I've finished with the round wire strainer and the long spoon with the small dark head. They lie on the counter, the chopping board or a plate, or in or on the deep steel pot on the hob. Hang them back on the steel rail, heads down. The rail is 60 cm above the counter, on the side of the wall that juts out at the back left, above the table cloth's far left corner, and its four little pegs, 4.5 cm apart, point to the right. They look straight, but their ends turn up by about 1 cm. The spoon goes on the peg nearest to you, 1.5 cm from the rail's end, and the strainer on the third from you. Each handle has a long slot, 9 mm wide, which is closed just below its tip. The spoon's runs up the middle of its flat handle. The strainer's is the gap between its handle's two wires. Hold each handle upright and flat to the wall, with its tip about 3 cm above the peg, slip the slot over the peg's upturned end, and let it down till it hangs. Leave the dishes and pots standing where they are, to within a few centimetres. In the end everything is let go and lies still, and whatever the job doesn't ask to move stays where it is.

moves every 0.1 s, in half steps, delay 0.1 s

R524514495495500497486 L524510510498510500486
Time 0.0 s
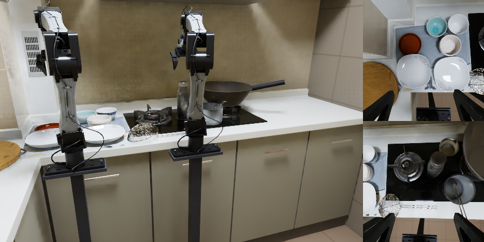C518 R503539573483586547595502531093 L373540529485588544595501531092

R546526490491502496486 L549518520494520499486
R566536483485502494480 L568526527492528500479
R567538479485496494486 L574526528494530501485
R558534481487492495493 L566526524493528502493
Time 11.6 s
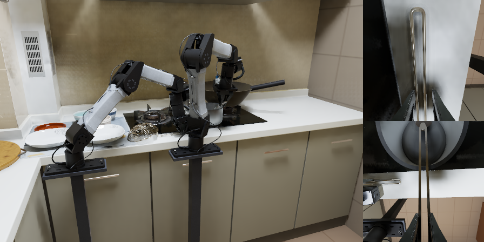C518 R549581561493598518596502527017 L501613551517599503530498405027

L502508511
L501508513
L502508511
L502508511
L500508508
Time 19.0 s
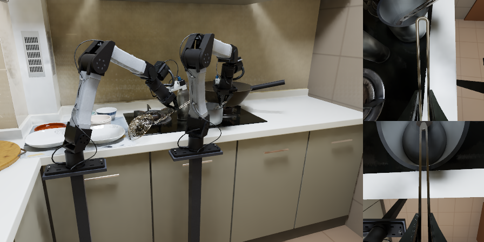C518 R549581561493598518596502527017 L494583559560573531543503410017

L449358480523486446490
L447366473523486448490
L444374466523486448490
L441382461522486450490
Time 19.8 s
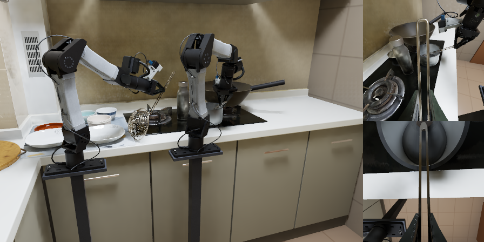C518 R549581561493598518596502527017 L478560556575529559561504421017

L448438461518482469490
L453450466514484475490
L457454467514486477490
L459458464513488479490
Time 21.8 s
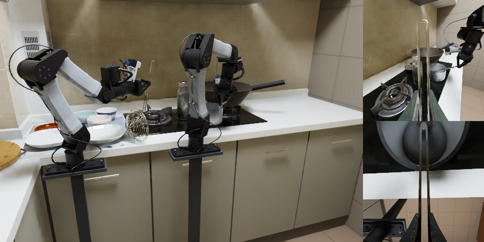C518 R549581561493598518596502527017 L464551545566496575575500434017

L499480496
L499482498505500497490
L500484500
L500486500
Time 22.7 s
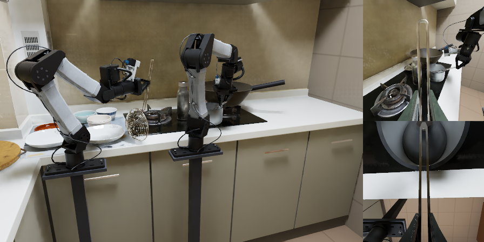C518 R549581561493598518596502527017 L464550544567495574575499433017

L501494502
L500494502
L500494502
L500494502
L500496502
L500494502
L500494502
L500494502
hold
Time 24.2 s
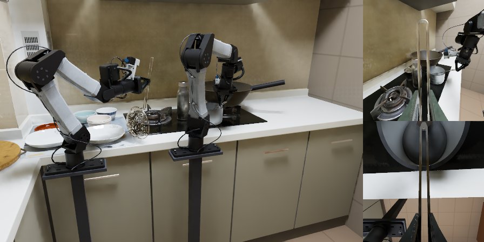C518 R548581560492598517596503527017 L464546544566490574574500433017

R512428482509498498490 L484444525518488484490
R515410481521498497490 L467438535518476484490
R512396482532496497490 L451432542516466485490
R496392489541496500490 L434446546509456490490
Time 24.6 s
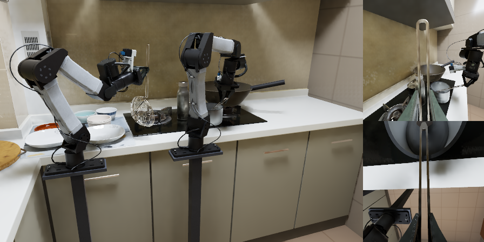C518 R549575553489599513597507525017 L462533546561473574578502437017

R483388502549494501490 L419458546506452493490
R478408513545494502490 L430478537503460497490
R465412533546496507490 L425476529504458499490
R452410546545500511490 L420474526504456499490
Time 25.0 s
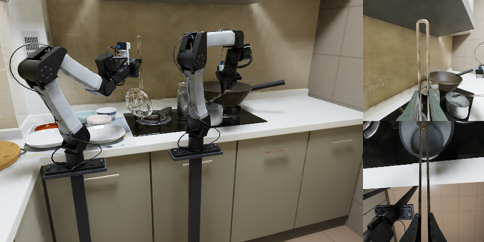C518 R549564550488596524597506524017 L453526552544467584588499453017

R450414548541502510490 L425476523504460501490
R438412553540504514490 L425476521502460500490
R425414556537506519490 L425478519502462500490
R419412557534506522490 L422476518502460500490
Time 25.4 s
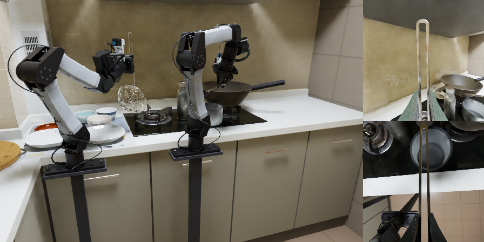C518 R543557555484593533597509524017 L443522555528466590595499470017

R412412551531506526490 L420474518502460500490
R407414546528506527490 L422474518501458502490
R401420542526506531490 L422474516500458502490
R397424535521504532490 L420476516500458502490
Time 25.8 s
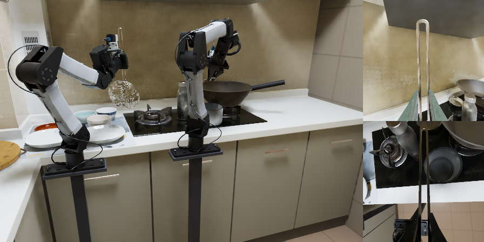C518 R532550562475589539596517523017 L432518558510465593599498489017

R395428528517502533490 L420476516500458502490
R394430522514500534490 L420478516500460502490
R391438515508498535490 L422482518497460503490
R391444509504496534490 L423488521493460502490
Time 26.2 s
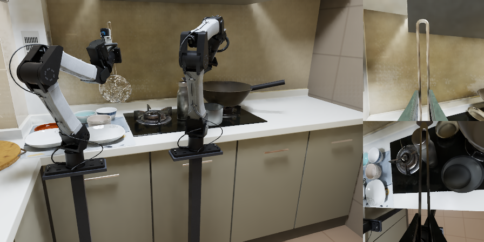C518 R518545566465585538593528522017 L420512560491462592600497509017

R389450506500494533490 L426492524493460502490
R391456501494494532490 L427492522493460502490
R392462497491492531490 L427494522491460502490
R395462493491492531490 L427492522491460502490
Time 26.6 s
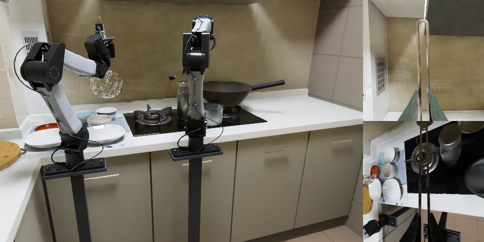C518 R501544567453584529588541524017 L408506562471463588595496530017

R397464485489492530490 L425492521491460502490
R396462481487490530490 L425496521491460502490
R396462479487490530490 L425498519491462502490
R395462475485490529490 L428498518489462502490
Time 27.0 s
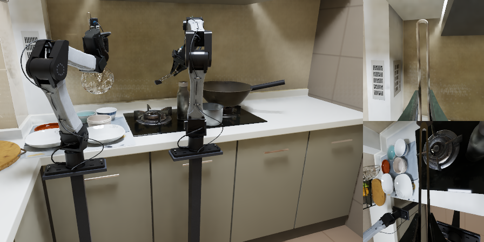C518 R488545565446583517584550523017 L398502564456463582589495546017

R396460469483488529490 L426496517489462502490
R400458470483488529490 L428496516489462502490
R401456468481488528490 L426498515489460502490
R400454464479488528490 L426500517489460502490
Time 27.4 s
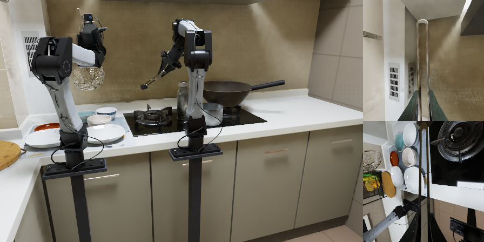C518 R473545561441580501579558520017 L387498565441464572579494562017

R405452461481488528490 L428500516489462502490
R405450459479488528490 L427498513490462500490
R405446457477488529490 L425494511490462500490
R407446457477488529490 L427494511490462500490
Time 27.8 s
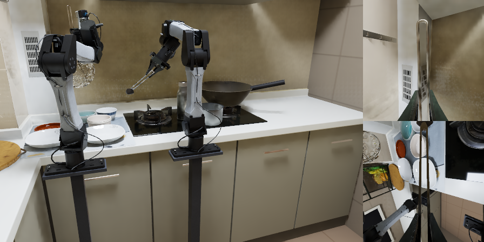C518 R458545555437576484574565515017 L375494567426466558563494577017

R408444455475488529490 L425498513490462500490
R408440455475488529490 L423498514488462499490
R412438456476488531490 L427500513488464499490
R412436454474486531490 L425496511488462499490
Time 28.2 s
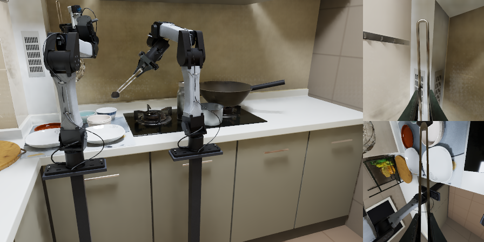C518 R447544550435570471571570509017 L364491567417467545549494587017

R409434451472486530490 L423496512488462499490
R413434452474484531490 L425498513486464499490
R416436449470484530490 L421500512486464497490
R416434449470484532490 L417498513486462497490
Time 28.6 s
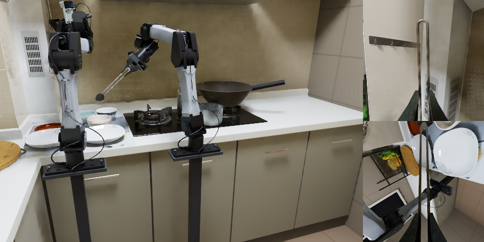C518 R433542544434561455567574502017 L352485568409469526529493595017

R421434450472484530490 L421502514484464496490
R422434446470484530490 L417510511482464496490
R427432445471482528490 L416512509481464495490
R434434447471482528490 L420512508482466496490
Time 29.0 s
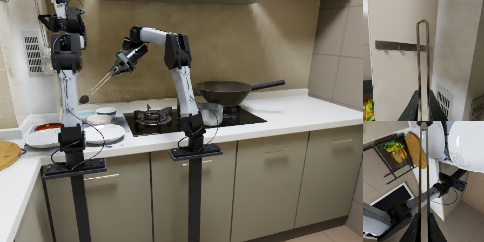C518 R422540539434552445564577496017 L341482567405470510513492599017

R450438453474484525490 L428518507482472496490
R464440461478488523490 L440522508482478496490
R474438469484490525490 L449522508484484496490
R480440471488492524490 L454522510484486496490
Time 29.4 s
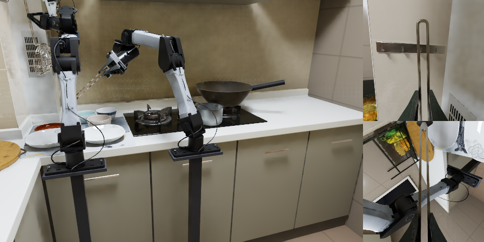C518 R414539533437543435563577489017 L330480565404472495497494600017

R481442475490492524490 L460524513484490496490
R485444476492492523490 L467526517484492498490
R490448481493492521490 L469526517486494499490
R492448484497492522490 L469526517488494499490
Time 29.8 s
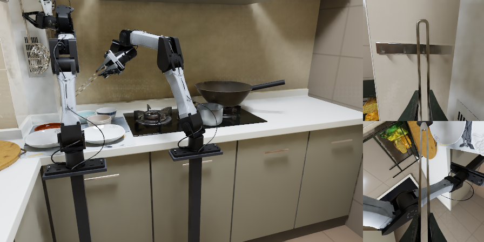C518 R412539532437541434562577488017 L327480564404473491492495600017

R495448485497494522490 L467524517488494499490
R496448483498494524490 L467524517488494499490
R498450481497494522490 L471526518488496499490
R500452482497494520490 L477526519486498499490
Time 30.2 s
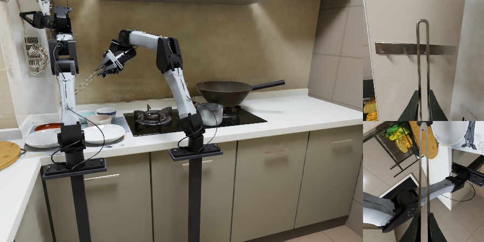C518 R411538532436539433561578488017 L325480563404473488489494599017

R504458484498496516490 L480526522486498499490
R505466489499496512490 L482526522486498499490
R506476493502498509490 L482526522486500499490
R505482495502498507490 L482526522488500499490
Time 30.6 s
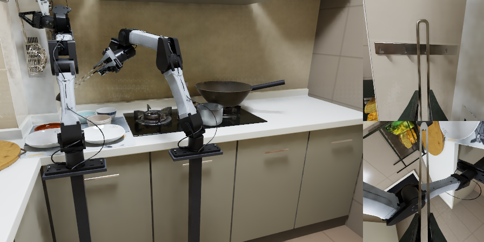C518 R411534531436534431557581487017 L324480563404473488489495599017

R505494497 L485524521490500500490
L490518518492500500490
L495510511494502501490
L499500504
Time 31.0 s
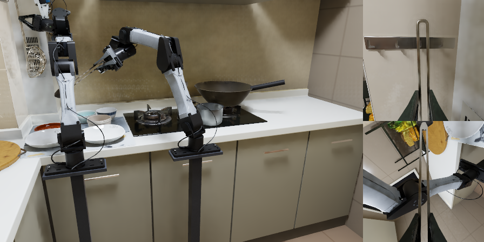C518 R411532530435532431555583488017 L322483565404474488488500599017

hold
hold
hold
L501498496
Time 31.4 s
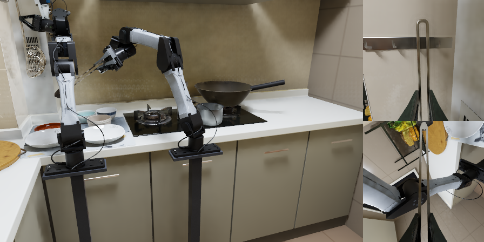C518 R411532530435532431555583488017 L322484566404473489489501599017

L501498494
L501496494
L502494492
L504490491
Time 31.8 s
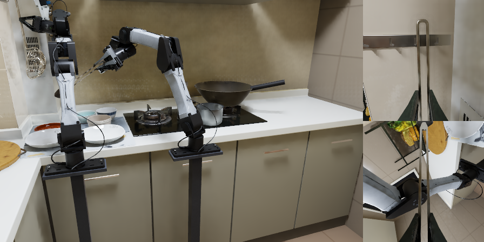C518 R411532530435532431555583488017 L321485567404473490489502599017

L504490493
L495490488504498501490
L485490484504496501490
L478490480504494501490
L478488482504494501490
L483488486503494503490
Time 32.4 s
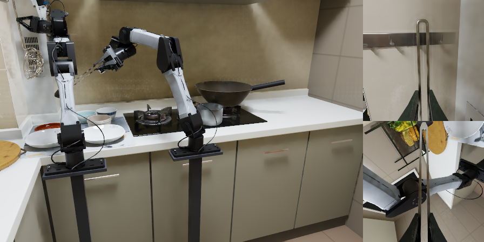C518 R411532530435532431555583488017 L319485565404474487486503599017

L486490490505496503490
L488496499
L485498501502496500490
L483500504
